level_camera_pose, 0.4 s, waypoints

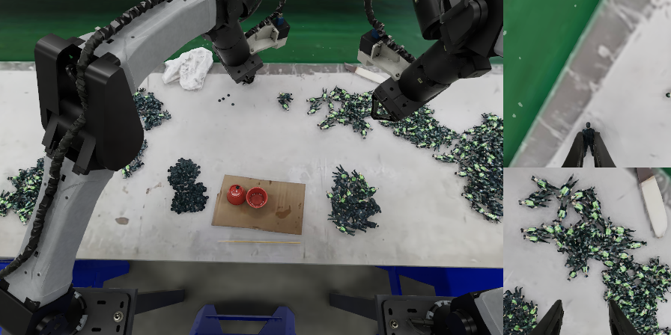R 236 467 298, -11 98 16, 82 -1 58, 45. L -19 534 423, 23 97 13, 50 0 -87, 12. Camera 548, -2 93 36, 100 2 0
R559617324489598516582499558045 L495633356523597513550500413012

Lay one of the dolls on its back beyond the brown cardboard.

L496627356525595517550502413000
